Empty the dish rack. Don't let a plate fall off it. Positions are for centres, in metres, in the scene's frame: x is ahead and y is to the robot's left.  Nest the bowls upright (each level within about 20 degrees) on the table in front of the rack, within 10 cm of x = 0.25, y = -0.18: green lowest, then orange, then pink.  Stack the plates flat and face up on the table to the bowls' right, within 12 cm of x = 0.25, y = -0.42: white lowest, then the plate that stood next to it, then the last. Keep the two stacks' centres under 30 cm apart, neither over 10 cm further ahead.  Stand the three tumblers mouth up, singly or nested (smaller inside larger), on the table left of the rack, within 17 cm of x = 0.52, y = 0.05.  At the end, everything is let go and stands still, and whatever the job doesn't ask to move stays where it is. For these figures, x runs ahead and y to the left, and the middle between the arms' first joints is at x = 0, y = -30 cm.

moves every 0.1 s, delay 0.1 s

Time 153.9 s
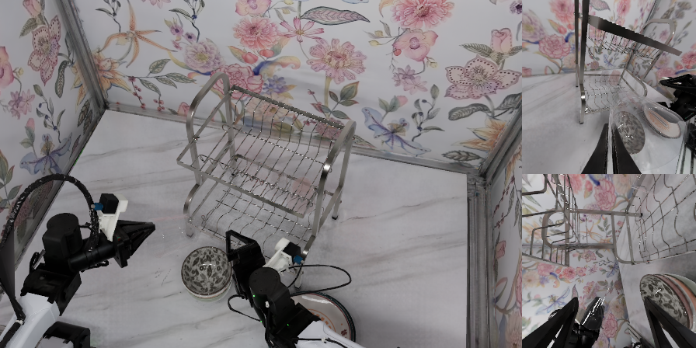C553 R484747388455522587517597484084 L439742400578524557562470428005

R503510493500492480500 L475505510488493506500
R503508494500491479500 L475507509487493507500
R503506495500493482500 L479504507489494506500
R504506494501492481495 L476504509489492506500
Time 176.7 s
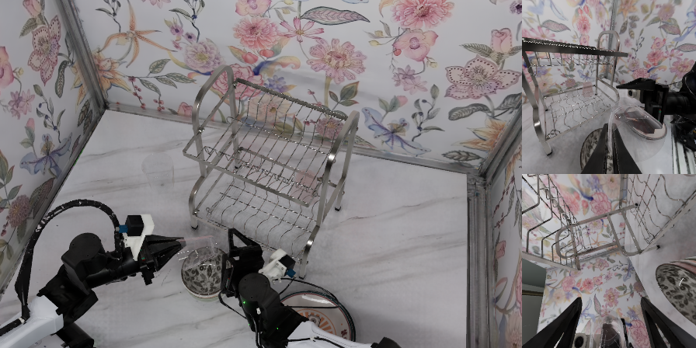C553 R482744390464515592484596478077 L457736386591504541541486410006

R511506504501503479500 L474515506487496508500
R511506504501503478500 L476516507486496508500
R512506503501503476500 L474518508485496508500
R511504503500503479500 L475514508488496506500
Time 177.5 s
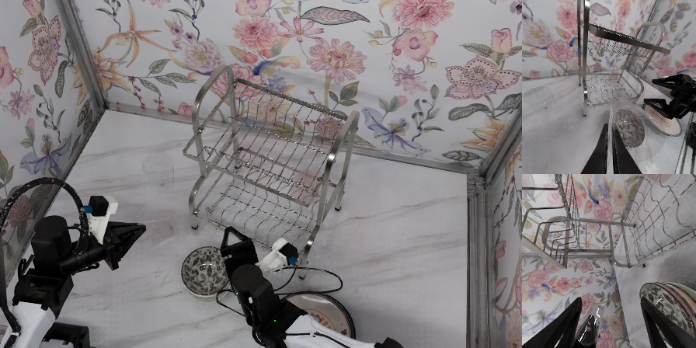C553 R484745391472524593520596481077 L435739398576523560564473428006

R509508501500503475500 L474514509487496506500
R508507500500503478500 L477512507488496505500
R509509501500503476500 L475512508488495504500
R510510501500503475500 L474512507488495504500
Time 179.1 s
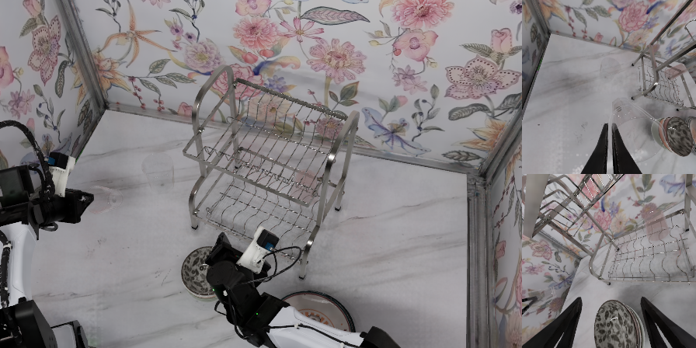C553 R486750393495532594583554486077 L403750423543564563590467472006

R521512511501504467500 L492522534484490507500
R523512514501504467500 L491521535485490508500
R524510517502503468500 L491522534485490508500
R528509522502505470500 L492524532484490508500
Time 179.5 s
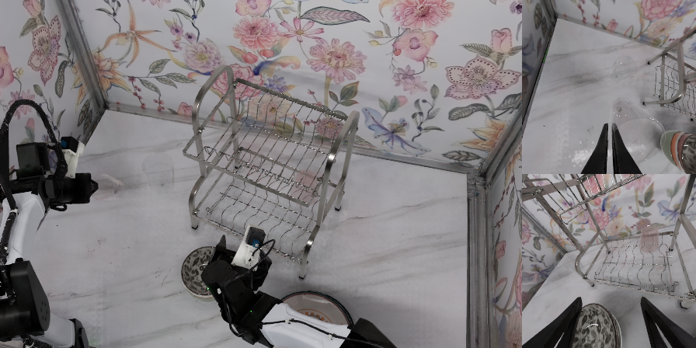C553 R489754396504532595595527487077 L402755436533575558594471483006

R530510525503507472500 L492525530482490508500
R532512530502510477500 L493526526482491507500
R534512534503513483500 L493525522482491507500
R530507530503513488500 L494523512484493506500
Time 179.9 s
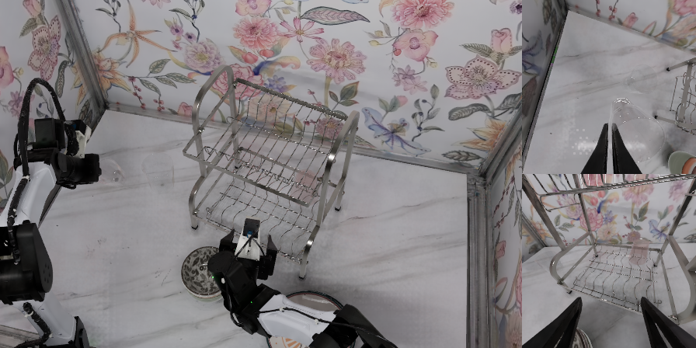C553 R496760404516529594598504482077 L400759449523583551597476494006

R528501532505514493500 L495522509484494505500
R527499534506515497500 L495522509484494505500
R529501535506516498500 L496523510484494505500
R532506535505517498500 L497526512483494506500
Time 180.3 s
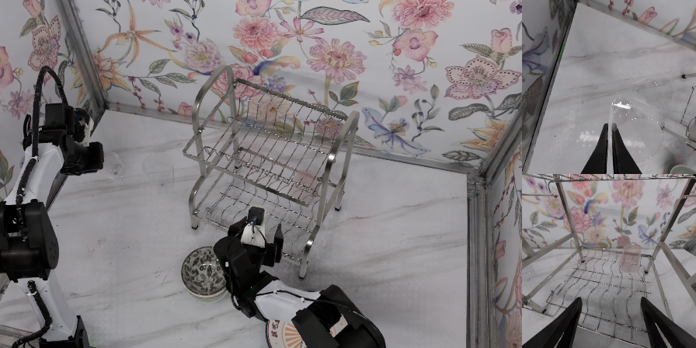C553 R502762415529525593596500471077 L398762458516588545598481502006

R533507535505517497500 L497527512482494506500
R528505529505515498500 L497525508483494505500
R529505529505515498500 L496527505483494505500
R529506527505515498500 L496528500483495505500
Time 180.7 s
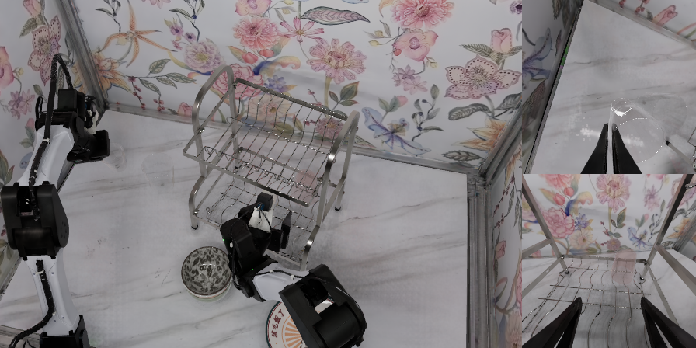C553 R509766426541521589591499459077 L397766466509592538599486510006

R527505526505514498500 L497527499483496504500
R523504515503511498500 L498531494485497504500
R516501505502508498500 L499533490486498503500
R511498500501505499500 L500532487487498502500
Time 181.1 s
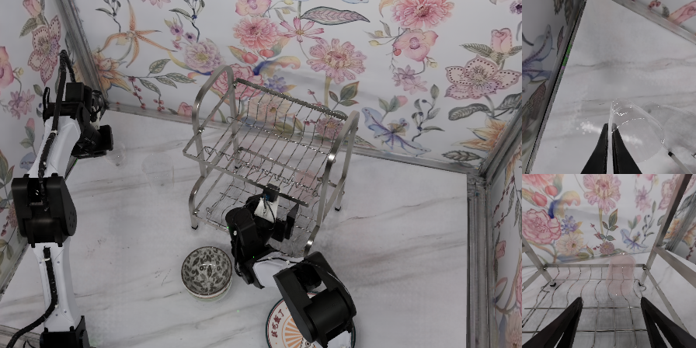C553 R513768433548518586587499451077 L397771471506594532598489514006

R510498500501505499500 L500530488489499502500
R509500500500504499500 L501527488490500502500
R509500500500504499500 L501524488492500501500
R509501500500503499500 L501525488492500501500
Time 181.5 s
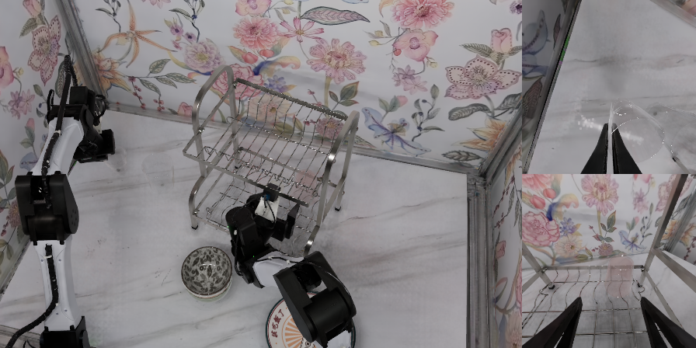C553 R514767433549517585587500450077 L396775471505595530598490516006

R507502500 L501529487492500501500
R505502500 L501530486491501501500
R502503499 L501529486491501501500
R500502499 L501524487492501501500
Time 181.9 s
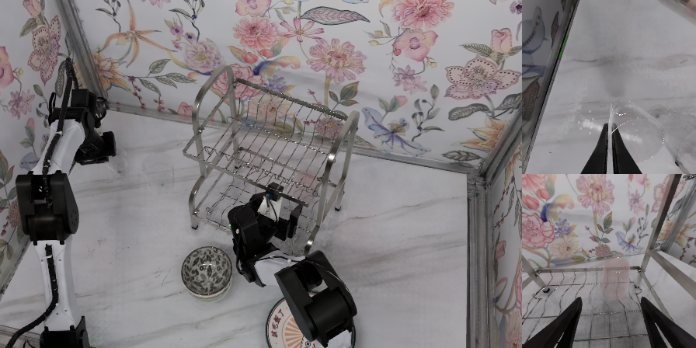C553 R516767433552516584585499448077 L396777471505595530598490516006

L502523486492501501500
R500502499 L502523485491501501500
R500502499 L502521485491501501500
L501519485491501501500
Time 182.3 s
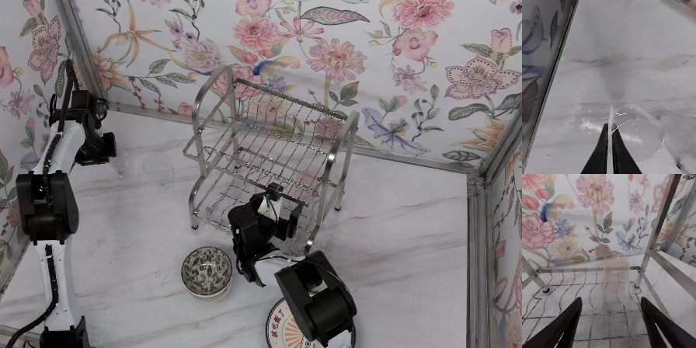C553 R516767433552516584585500448077 L396778471505595530598490516006

R500502499 L501519485491501501500
R500502499 L501519486491501501500
R500502499 L501516487492501501500
R500502499 L501510490495500500500
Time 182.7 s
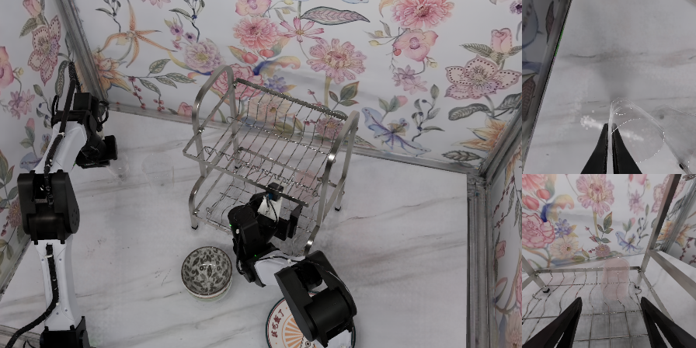C553 R516767433552516584585500448077 L397782469504597525598492516006

L500503494
L500498499
L500494502
L499494502
